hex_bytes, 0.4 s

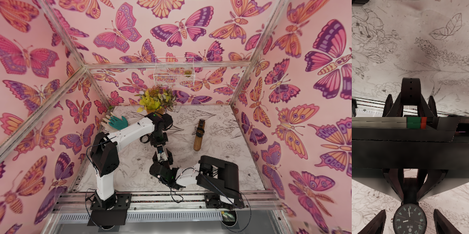R -95 700 294, -25 33 91, 96 -2 27, 67. L -104 683 326, 1 100 -8, 96 1 28, 20. Camera 798, -1 77 64, 100 1 0

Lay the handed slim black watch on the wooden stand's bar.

8077FC80180480180F9F28017FA800807802800FFF
